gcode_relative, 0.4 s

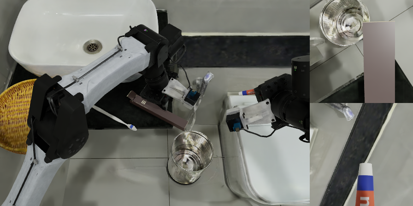R 300 -254 213, 70 8 -71, 62 41 66, 15. L 354 -44 67, -11 -28 -95, -85 53 -6, 32. Camera 0 -2 701, 49 -1 -87, 0 -100 1

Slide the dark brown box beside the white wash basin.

T1 G91 G1 X0.0 Y0.0 Z0.0 A0.0 B0.0 C0.0 S12.0
T2 G91 G1 X0.1 Y0.4 Z0.3 A0.0 B0.1 C0.2 S32.6
